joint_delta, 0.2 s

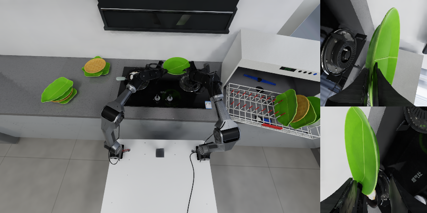R joints 14 83 -92 13 50 76, 400 -156 247, 73 35 -59, -53 -26 -81, 40. L joints -28 105 -100 -42 30 -52, 455 -27 205, 62 -67 -41, 33 -24 91, 6. Camera -177 6 865, 48 0 -88, 1 -100 1

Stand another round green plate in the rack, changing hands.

R502519499486491499501 L497508501501487501494
